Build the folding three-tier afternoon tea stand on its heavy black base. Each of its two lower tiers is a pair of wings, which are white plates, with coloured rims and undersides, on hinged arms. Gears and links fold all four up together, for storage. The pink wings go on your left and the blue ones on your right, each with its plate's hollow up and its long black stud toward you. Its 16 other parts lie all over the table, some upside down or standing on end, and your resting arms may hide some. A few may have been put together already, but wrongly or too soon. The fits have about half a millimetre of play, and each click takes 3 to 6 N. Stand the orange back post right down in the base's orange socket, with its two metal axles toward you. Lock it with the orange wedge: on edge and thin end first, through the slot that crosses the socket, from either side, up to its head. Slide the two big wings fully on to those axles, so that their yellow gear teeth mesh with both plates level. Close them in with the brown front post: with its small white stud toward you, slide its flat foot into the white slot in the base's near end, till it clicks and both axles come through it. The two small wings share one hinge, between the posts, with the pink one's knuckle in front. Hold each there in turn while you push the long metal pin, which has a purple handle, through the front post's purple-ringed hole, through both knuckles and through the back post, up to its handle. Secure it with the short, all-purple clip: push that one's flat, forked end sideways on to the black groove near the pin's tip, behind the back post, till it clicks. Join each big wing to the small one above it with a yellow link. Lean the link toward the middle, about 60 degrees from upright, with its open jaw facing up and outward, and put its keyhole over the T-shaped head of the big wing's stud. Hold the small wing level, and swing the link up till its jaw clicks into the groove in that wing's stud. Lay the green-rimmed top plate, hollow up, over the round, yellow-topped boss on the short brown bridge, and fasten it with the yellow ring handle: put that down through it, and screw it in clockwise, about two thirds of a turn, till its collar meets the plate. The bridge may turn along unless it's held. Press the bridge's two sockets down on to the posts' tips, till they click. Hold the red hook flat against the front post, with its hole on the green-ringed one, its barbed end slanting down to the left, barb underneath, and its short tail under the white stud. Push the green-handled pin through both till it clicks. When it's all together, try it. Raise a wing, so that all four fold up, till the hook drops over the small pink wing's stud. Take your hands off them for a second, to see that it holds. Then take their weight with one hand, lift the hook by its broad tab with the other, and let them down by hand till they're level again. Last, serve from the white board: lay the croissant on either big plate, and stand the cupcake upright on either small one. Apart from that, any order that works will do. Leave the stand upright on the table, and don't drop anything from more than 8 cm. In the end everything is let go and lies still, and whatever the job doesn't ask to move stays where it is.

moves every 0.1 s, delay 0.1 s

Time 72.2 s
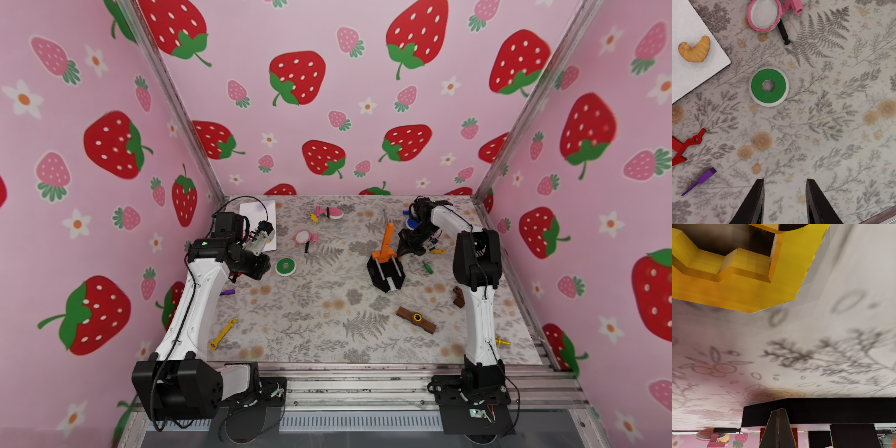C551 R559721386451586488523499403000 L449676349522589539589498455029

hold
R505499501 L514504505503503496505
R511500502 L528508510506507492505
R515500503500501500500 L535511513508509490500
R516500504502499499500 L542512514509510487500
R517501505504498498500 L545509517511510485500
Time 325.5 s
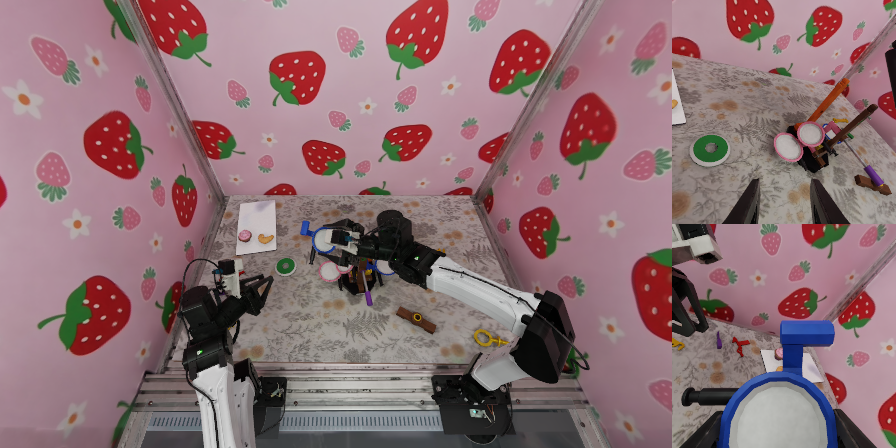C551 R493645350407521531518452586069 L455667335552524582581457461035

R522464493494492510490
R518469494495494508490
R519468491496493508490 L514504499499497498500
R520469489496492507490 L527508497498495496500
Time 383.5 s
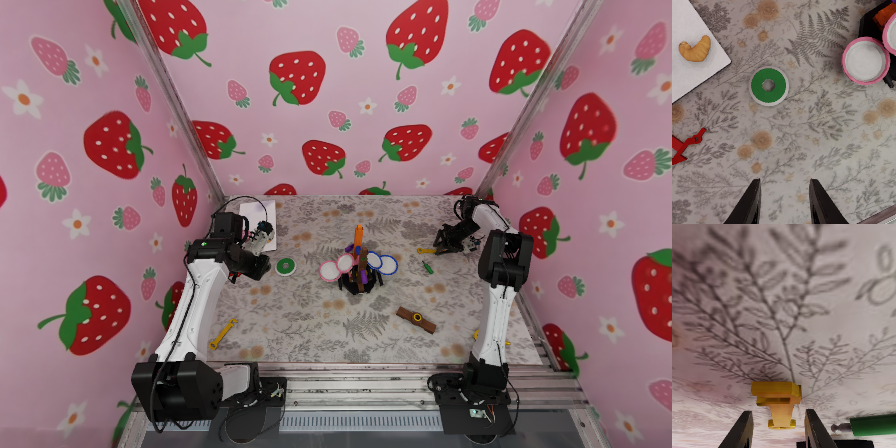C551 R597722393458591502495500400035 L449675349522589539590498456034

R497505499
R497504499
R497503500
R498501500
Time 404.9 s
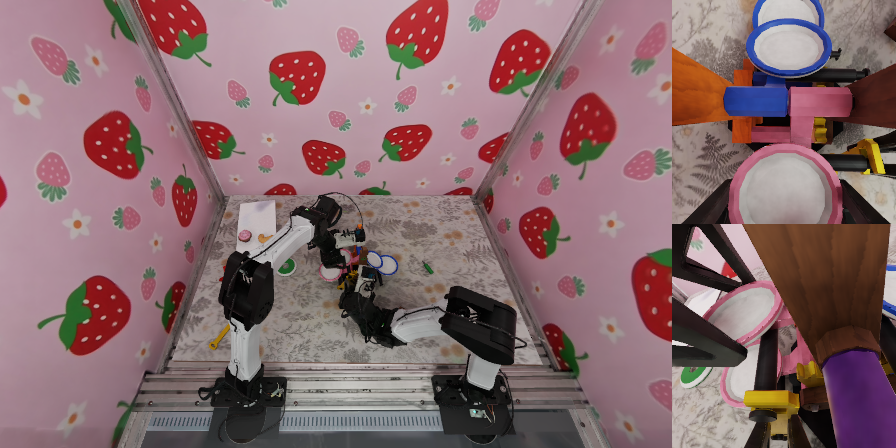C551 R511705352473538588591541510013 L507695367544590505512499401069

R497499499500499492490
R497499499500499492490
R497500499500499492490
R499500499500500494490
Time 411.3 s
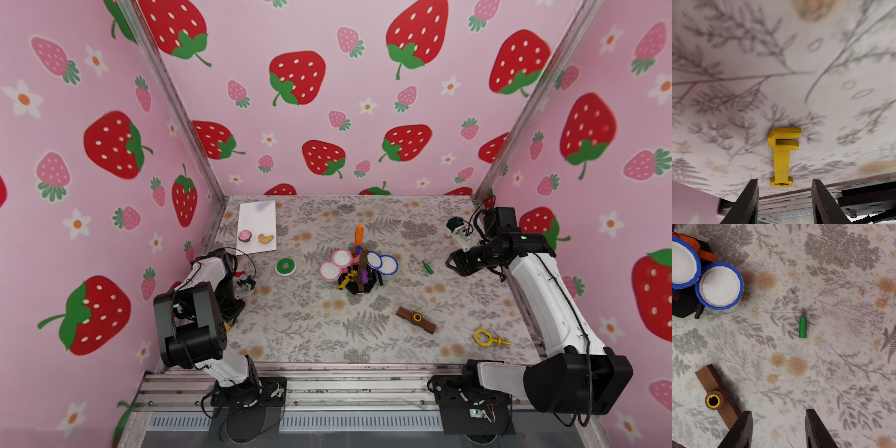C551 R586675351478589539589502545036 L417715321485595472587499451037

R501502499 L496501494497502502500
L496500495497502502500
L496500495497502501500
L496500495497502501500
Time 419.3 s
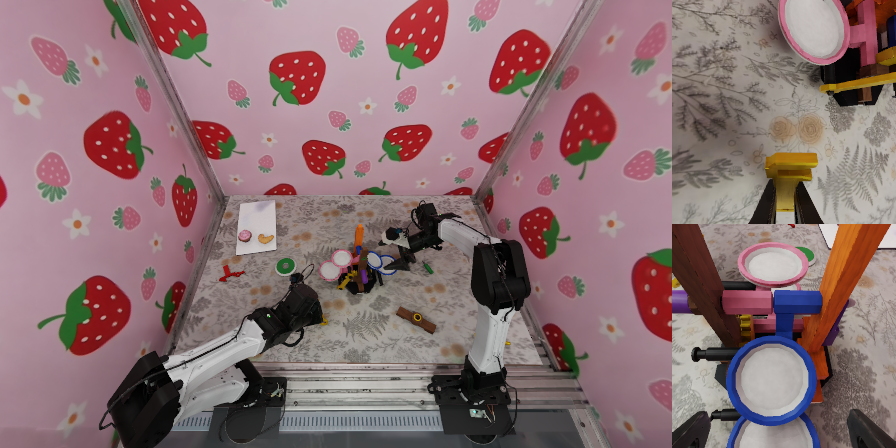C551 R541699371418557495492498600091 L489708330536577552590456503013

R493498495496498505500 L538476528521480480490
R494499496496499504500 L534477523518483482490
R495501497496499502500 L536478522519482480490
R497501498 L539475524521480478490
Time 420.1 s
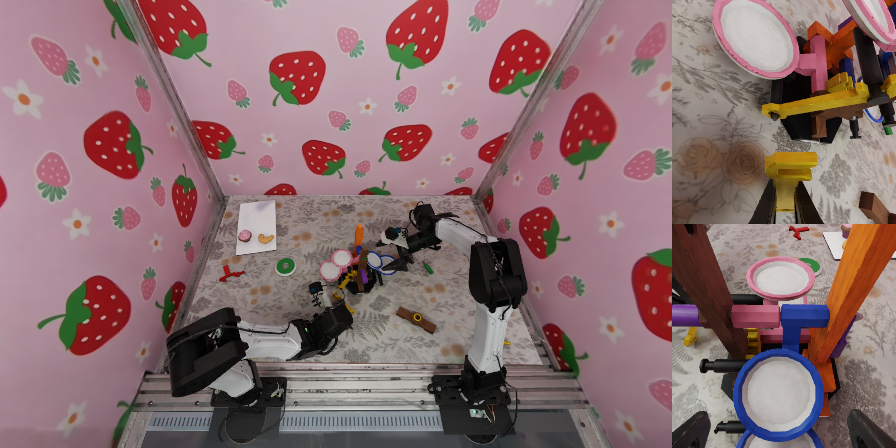C551 R538698370416553491489500599091 L508711336531555577579440511013

L540475518518484477490
L538479518518483477490
L535482515516485480490
L531483513516486480490
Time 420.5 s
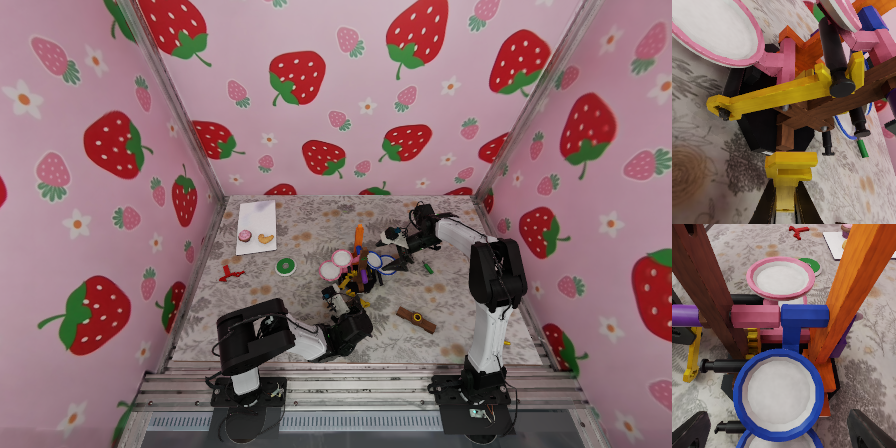C551 R538698370416553491489500599091 L520712340527540587571430511013

L524485511514488482490
L523487510513489483490
L519488512511490485490
L514488513509492487490
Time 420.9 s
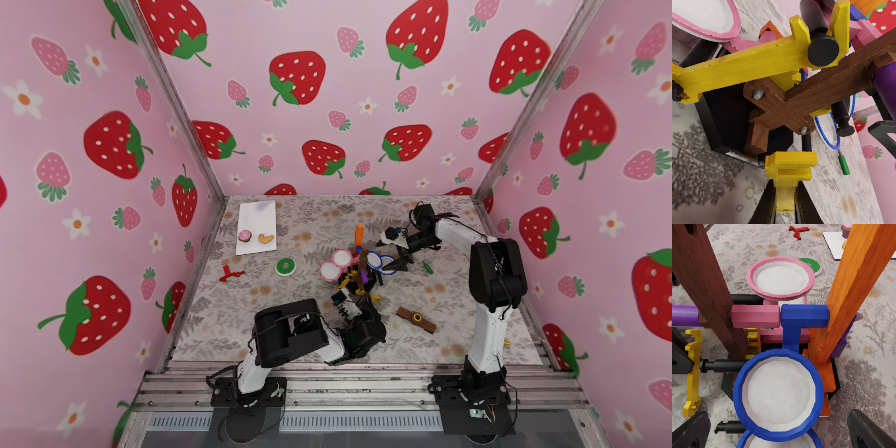C551 R538698370416553491489500599091 L527713343522528593562422508013

L509488512507493489490
L505487511505495492490
L504487511504497493490
L502488513504497494490
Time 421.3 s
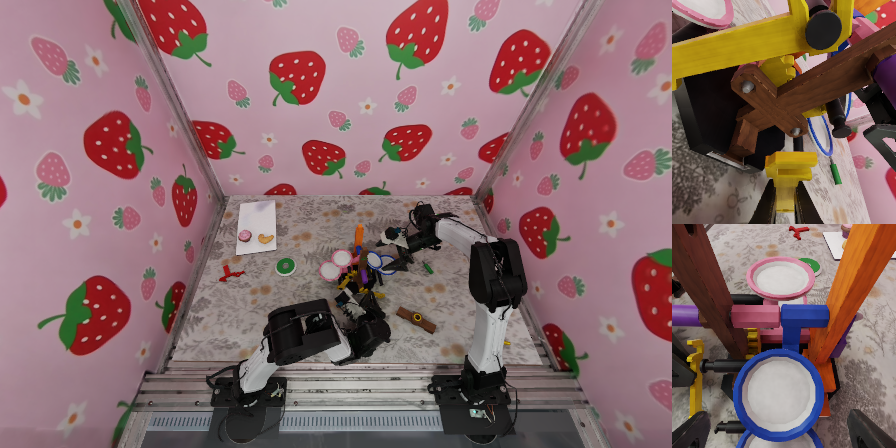C551 R538698370416553491489500599091 L530713345520523595557419508013

L502489515503498495490
L503490514503499495490
L505490511503499495490
L507491508503500495490
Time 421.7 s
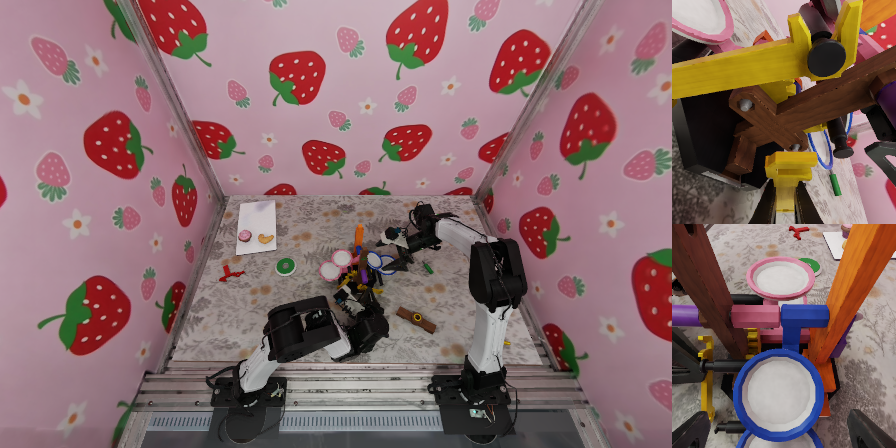C551 R538698370416553491489501599091 L529712348518522596557418508013

L507492505502501496490
L506491505502501496490
L506491505502501496490
L506491505502500496490
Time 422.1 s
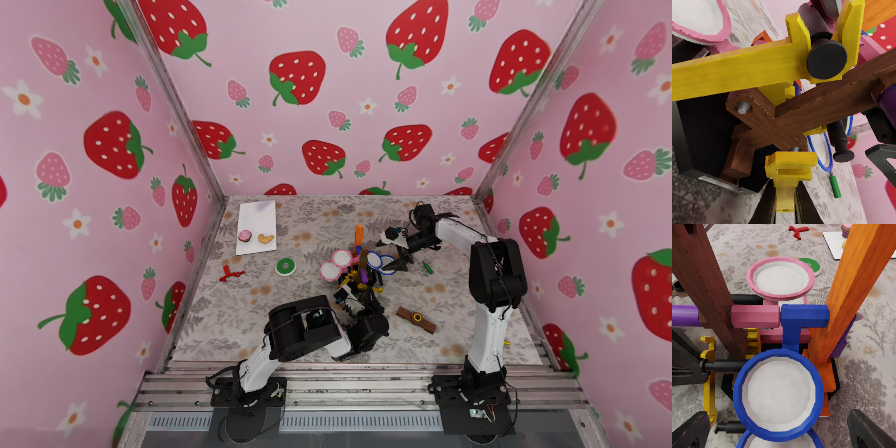C551 R538698370416553491489501599091 L529712348518521596556418508013

L506492504502500496490
L504495502501500497490
L501498501
L500501500
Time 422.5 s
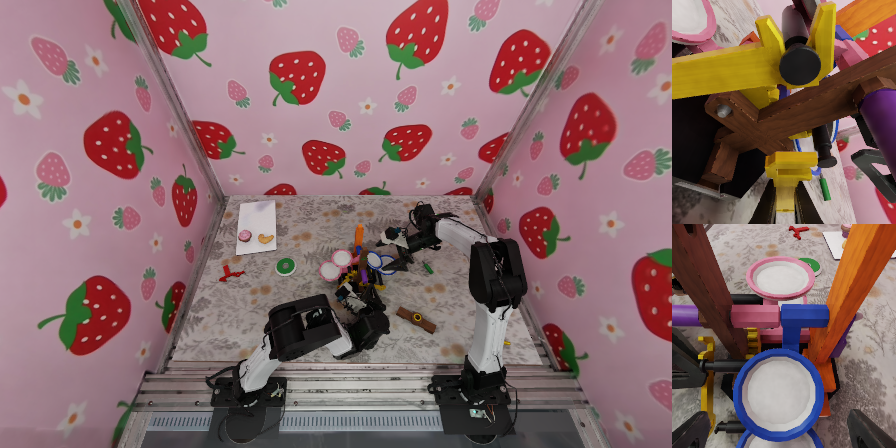C551 R538698370416553491489501599091 L531709349519519596553416506013

hold
R495504500500500501500
R491506499499499502500
R490508498
R489510496498499502500
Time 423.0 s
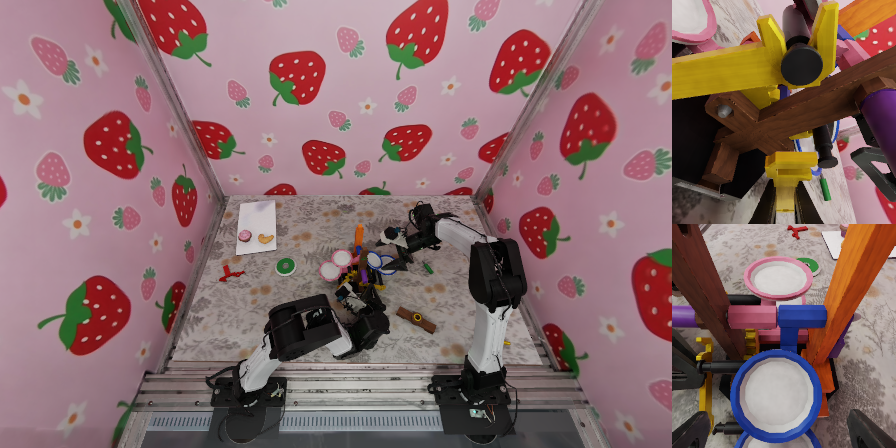C551 R538698370416553491490500599091 L530710350519519596553416506013

R489511496497499502500
R489512496497499502500
R491510497497499502500
R491512497497500502500
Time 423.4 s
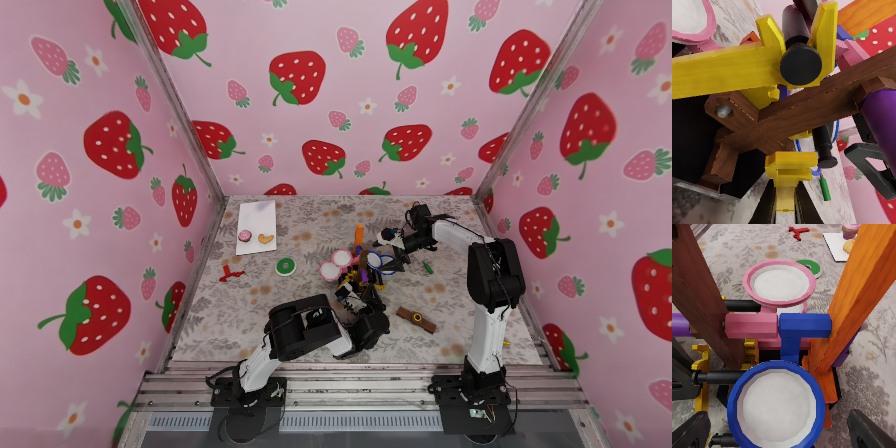C551 R535699370416553491489500599091 L531710350519519596553416506013

R491513496497500502500
R490514496497499502500
R491511497498499502500
R494509498498499502500
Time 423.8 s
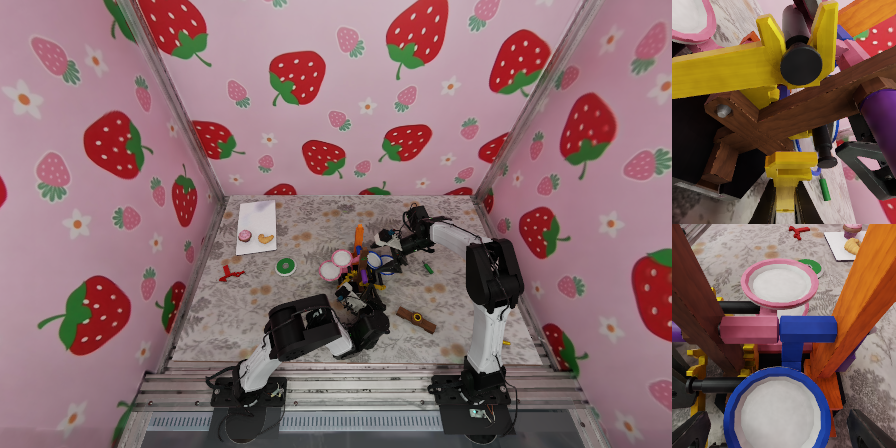C551 R534700370416553491489501599091 L531710350519519596553416507013

R496509498497499502500
R497509497497499502500
R497509497497499502500
R497507497497499502500
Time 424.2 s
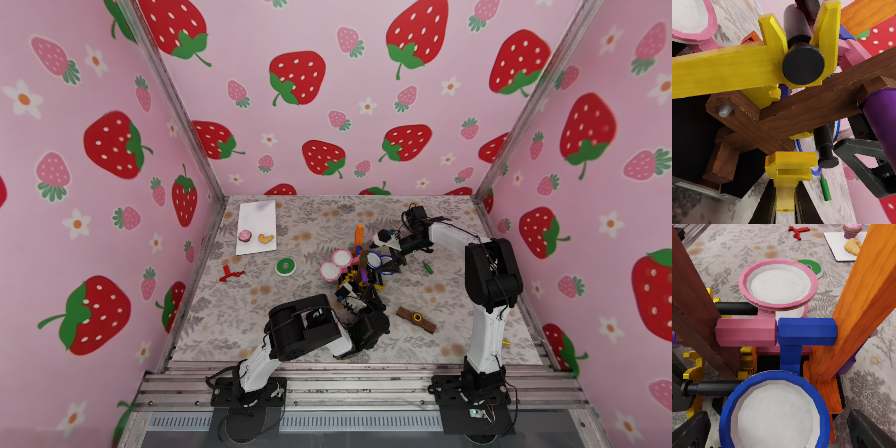C551 R533701370416553491489501599091 L530710350519519596553416507013

R497506497
R497503497
R498501497
R498499498
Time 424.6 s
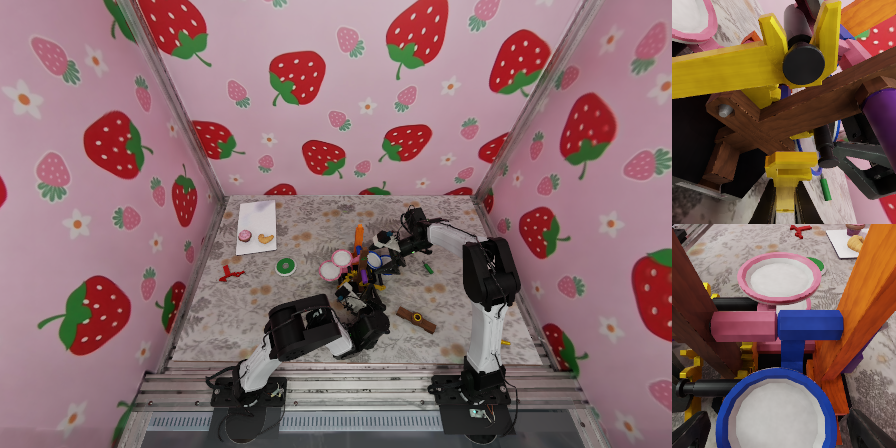C551 R533702369415552489489503599091 L530710350519519596553416507013

hold
hold
hold
R500500500501500499460
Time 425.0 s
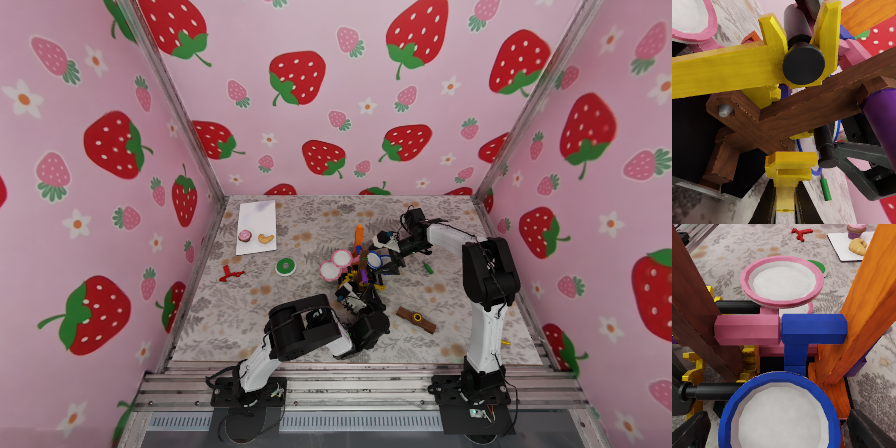C551 R532702369415551489488503599091 L530710350519519596553416507013

R500500500501500499460
R500500500500500499460
R501500500500500499460
R501500500500500499460
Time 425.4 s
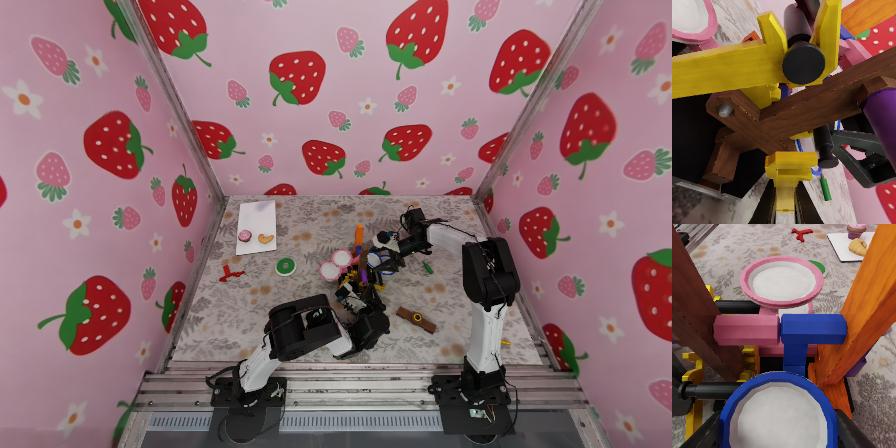C551 R532702369415551489488503599069 L530710350519519596553416507013

R501500500500500499460
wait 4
R502498501501500495490
R503497501501500490490
R505494501502500486490
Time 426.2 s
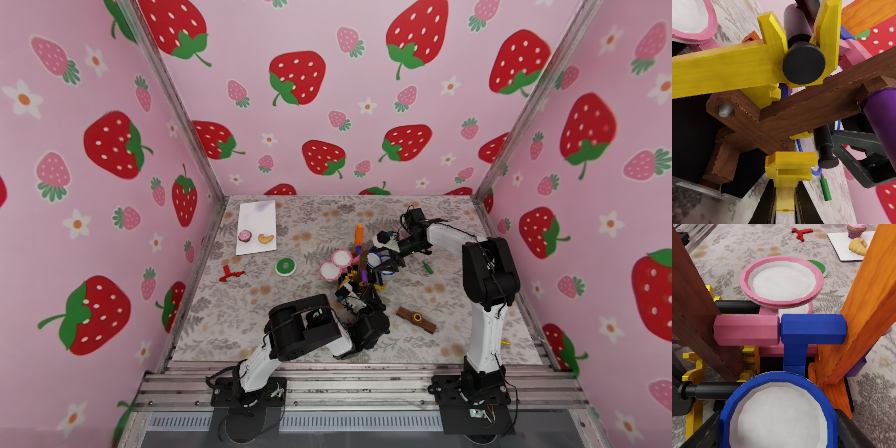C551 R532702369415552488488503599069 L530710350519519596553416507013

R506493501503500482490
R507493500503501480490
R507492500503501479490
R507492499503501479490
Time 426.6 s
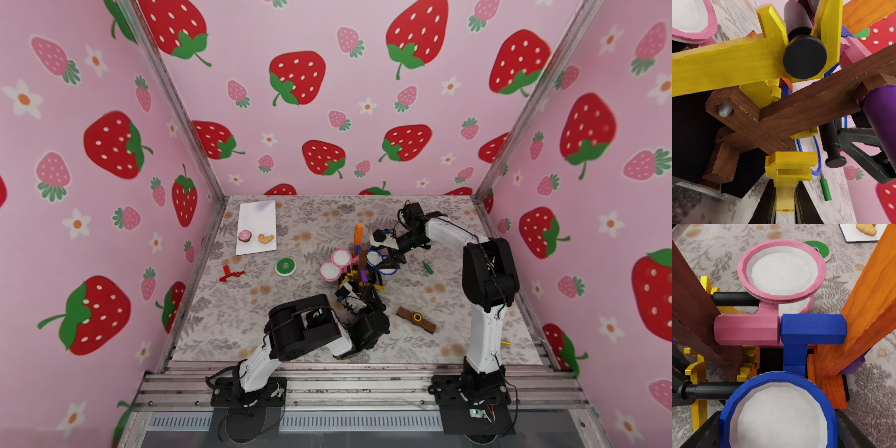C551 R533701369423563488488503599069 L530710350519519596553416507013

R507492499502501478490
R507492499502502478490
R507491499502502478490
R506492499502502479490
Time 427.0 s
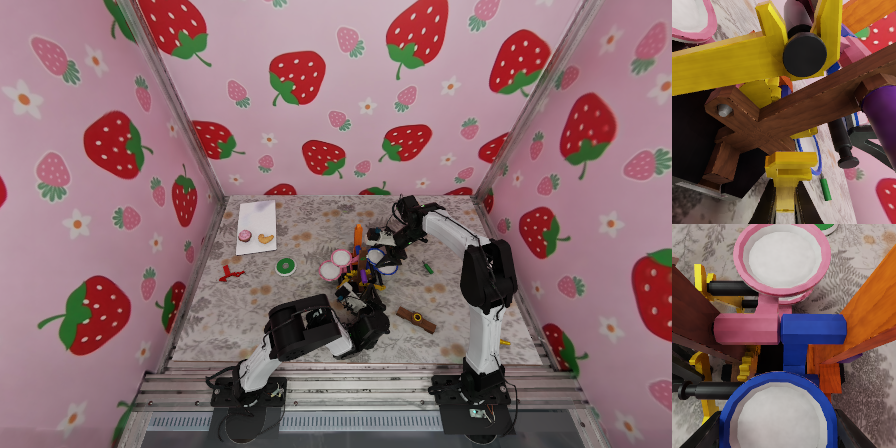C551 R534698370437577490488503599069 L530710350519519596553416507013

R506492499502502480490
R505494499501502486490
R504497499500501492490
R502500500499501496490
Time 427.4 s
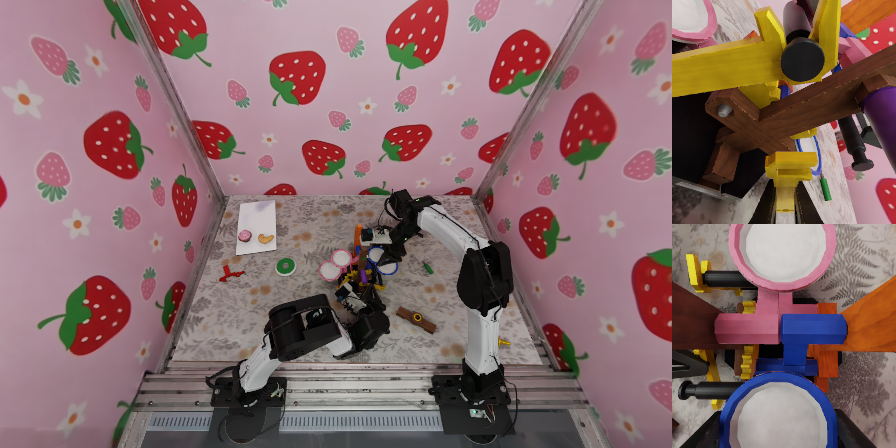C551 R535696369452587492488502599069 L530710350519519596553416507013

R501500501
hold
R501500502
R501500502
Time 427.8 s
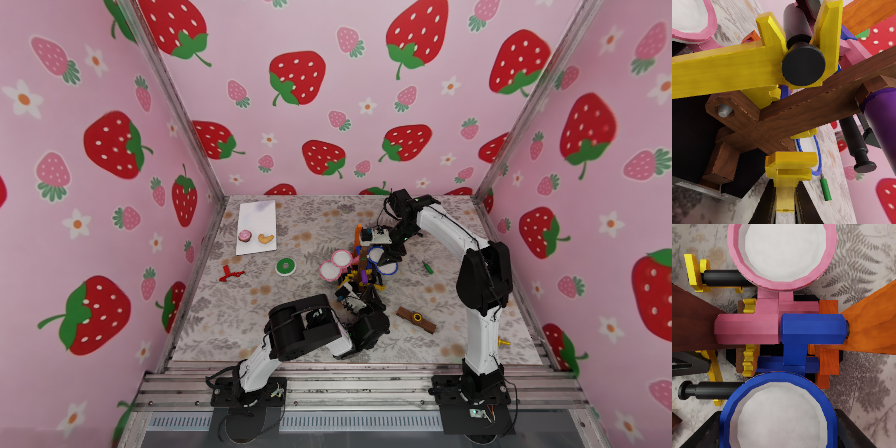C551 R535695369453588492489503599069 L530710350519519596553416507013

R500500502
hold
hold
hold
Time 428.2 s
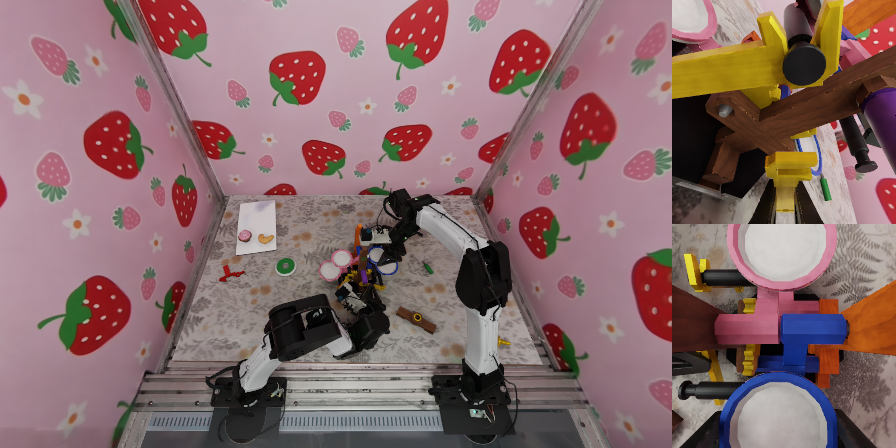C551 R535695369454588492489503599069 L530710350519519596553416507013

L500500502502500500490
L500501504504501501490
L500500505504501501490
L499497506
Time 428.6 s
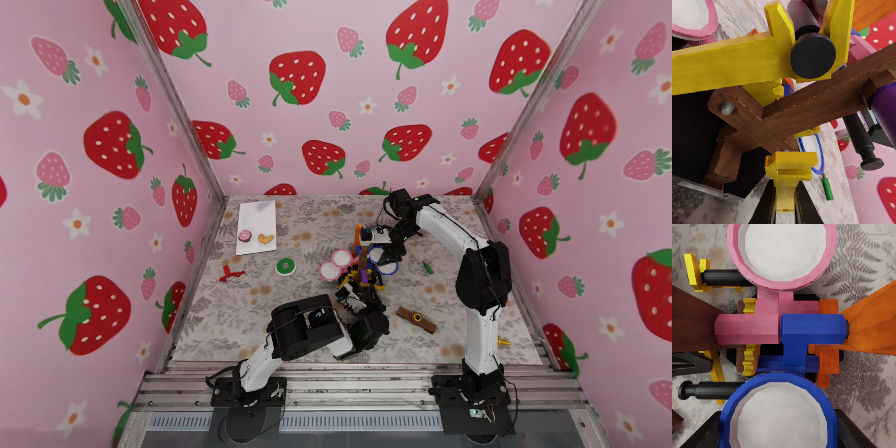C551 R535695369454588492489503599069 L531711350519519596554416506013

L499494506
L500495505
L501497503
L501498502
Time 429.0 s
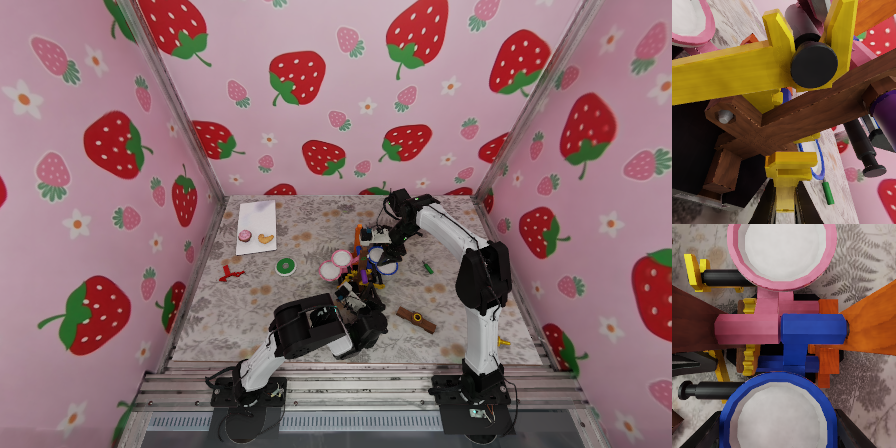C551 R535695369454588492489503599069 L530711351518517597554416504013

L501498502
L501498502
L501499503
L500499503
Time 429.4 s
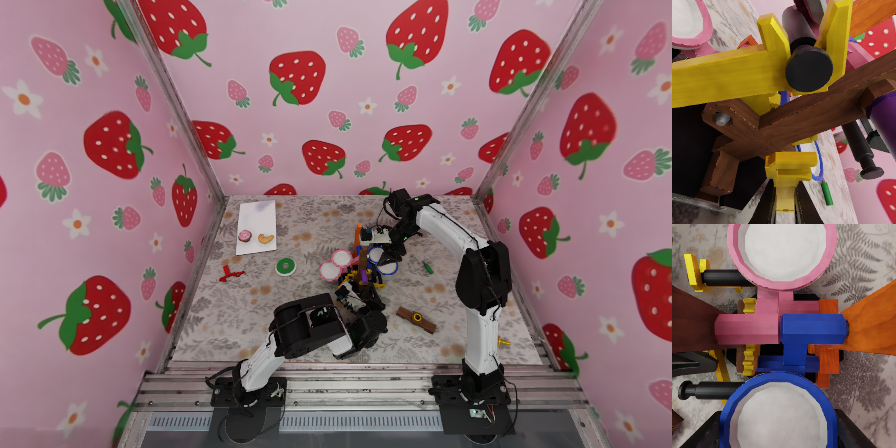C551 R535695369454588492489503599069 L530710351518516597554416504013

L500500505
L500500506
L500500507
L500500507
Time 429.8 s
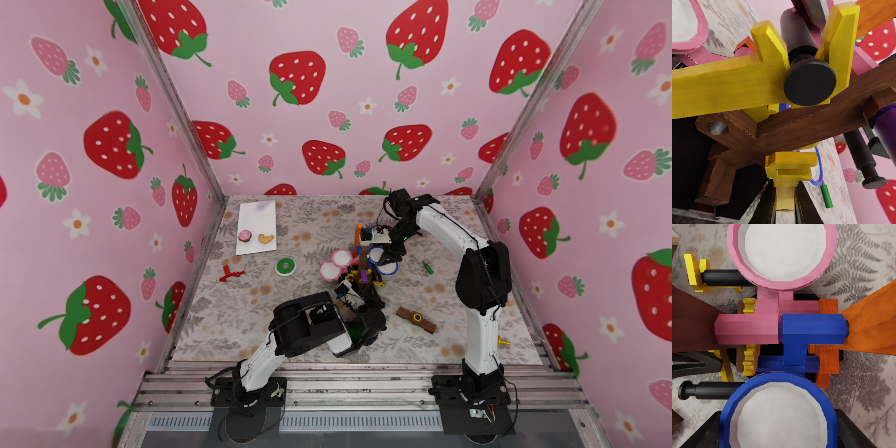C551 R535695369454588492489503599069 L530710353519516597554416503013

L500500504
L500500502
hold
hold
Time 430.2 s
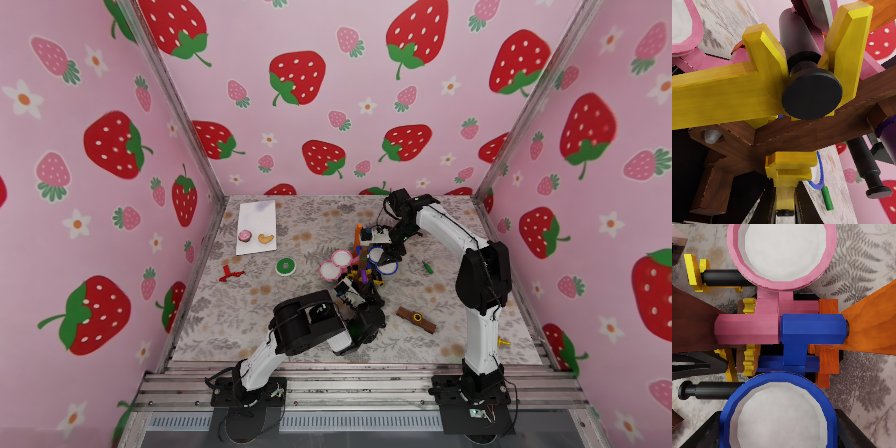C551 R535695369454588492489503599069 L530710354520516597554416503013

R501501501500500501490 L502499500499498503490
R501502501500500502490 L504497498499497507490
R501501501 L504496498499497512490
L504494497498498516490
L505493497497499519490
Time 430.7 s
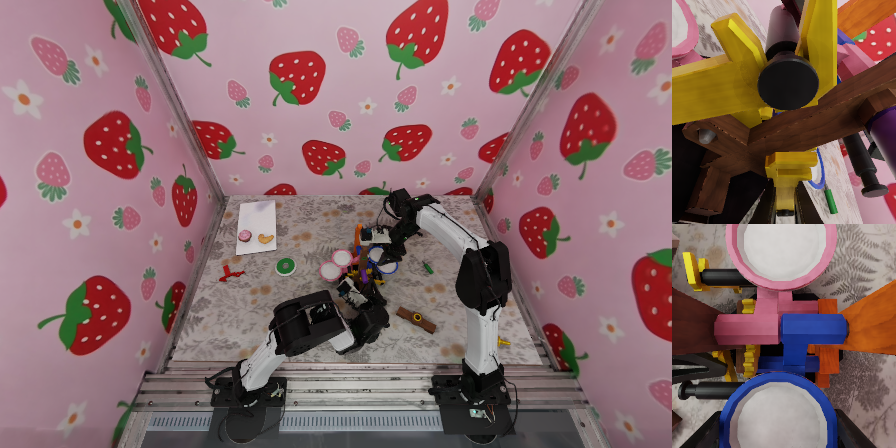C551 R536695369454588492489503599069 L531710354516517597558419505013

L505493498497500521490
R499502499 L506493498497500521490
R499502499 L506494498497500521490
R499501499 L506494497496501522490
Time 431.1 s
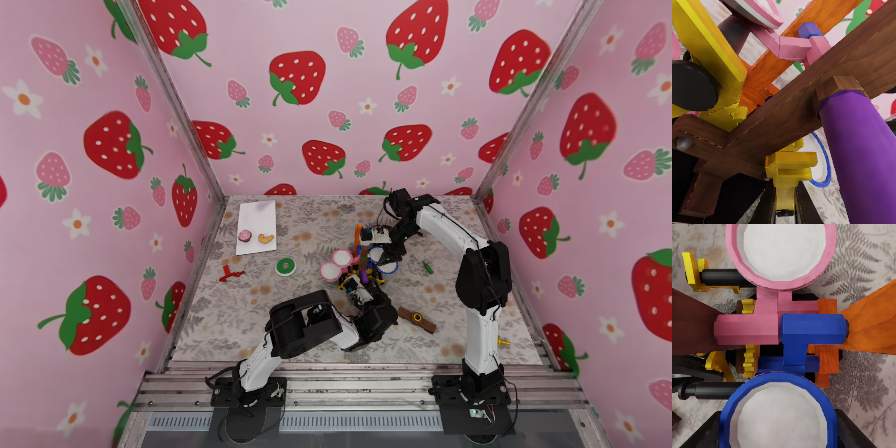C551 R536695370454588492488503599069 L533708354511521597571430507013

R499501499 L506494497496501522490
L504496497497501516490
L502498497497501510490
L500499497498502506490
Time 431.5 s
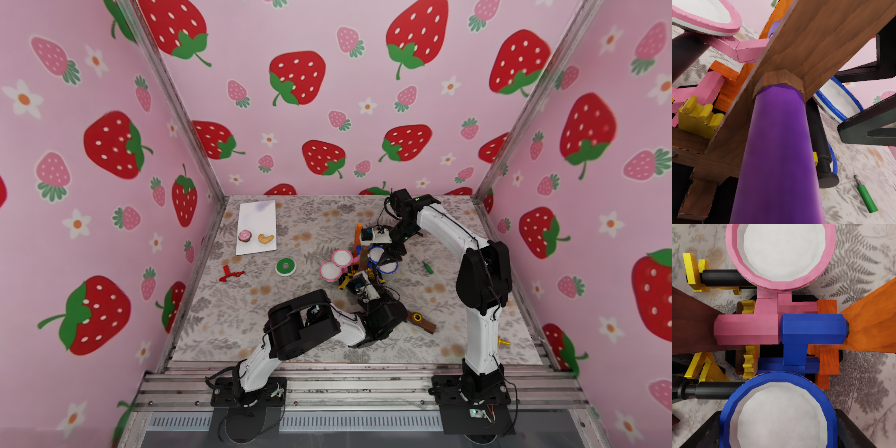C551 R536696370453588492488503599069 L534707355507524597582443509013

L500499497498502504490
L500499497498502503490
L500499497498502503490
L500500497498502503490
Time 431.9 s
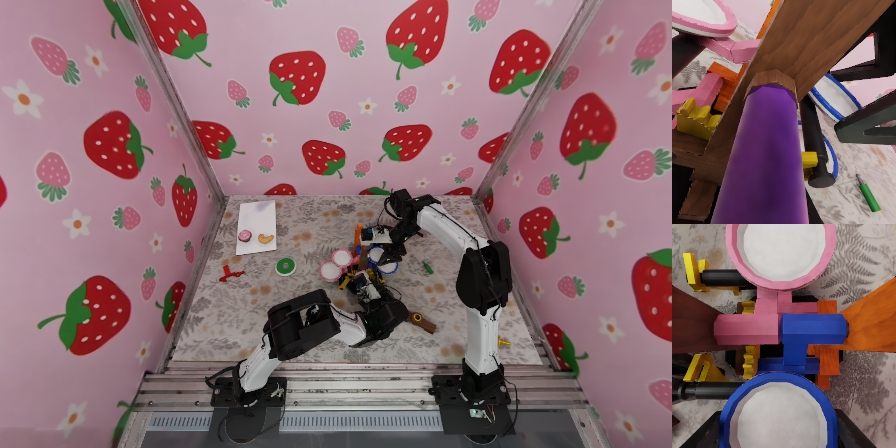C551 R535696370452587492488503599069 L535706355506525597583445509013

L500500497
L500500498
L500500498
hold
